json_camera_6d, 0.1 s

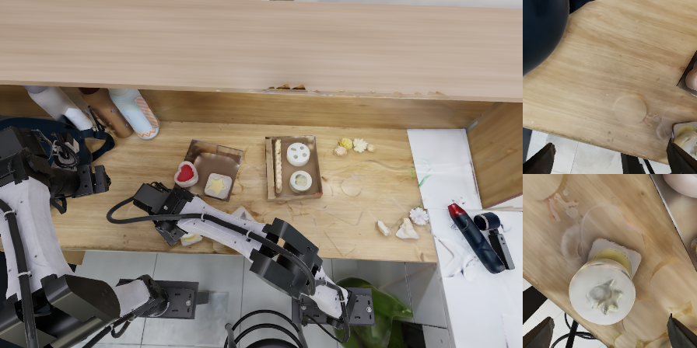R -211 136 783, -16 24 96, 73 -62 28, 91. L -433 28 689, -9 9 99, 97 -21 11, 91. Camera 852, 1 -41 -91
{"right": {"position": [-0.211, 0.136, 0.783], "rotation": [-0.665, -0.742, 0.079, 0.729, -0.624, 0.281], "gripper": 0.091}, "left": {"position": [-0.433, 0.028, 0.689], "rotation": [-0.219, -0.974, 0.064, 0.971, -0.212, 0.108], "gripper": 0.091}}

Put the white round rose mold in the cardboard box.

{"right": {"position": [-0.223, 0.130, 0.777], "rotation": [-0.644, -0.764, 0.044, 0.743, -0.609, 0.278], "gripper": 0.092}, "left": {"position": [-0.433, 0.028, 0.689], "rotation": [-0.219, -0.974, 0.064, 0.971, -0.212, 0.108], "gripper": 0.092}}
